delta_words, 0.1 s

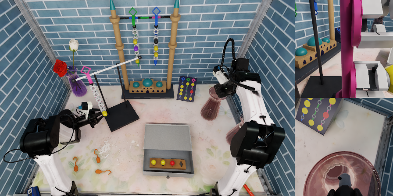R 357 610 560, 0 83 55, 94 -19 27, 21. L -262 704 506, 88 0 47, 47 -2 -88, 20. Camera 847, -2 76 65, 100 3 0

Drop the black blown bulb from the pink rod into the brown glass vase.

R open 29 L right 0 tipaway 0 close 11
